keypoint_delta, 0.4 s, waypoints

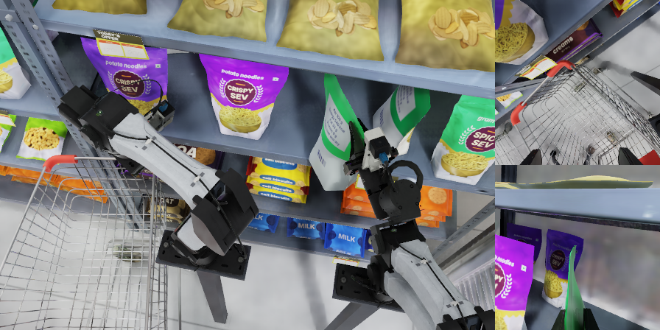R 220 827 513, -31 -24 92, 95 -14 28, 14. L -231 879 483, 3 94 35, 70 23 -68, 59. Camera 1095, 0 89 45, 100 0 0

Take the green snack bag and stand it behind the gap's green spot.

R474518571575499522568500501 L500500501503501495498498502
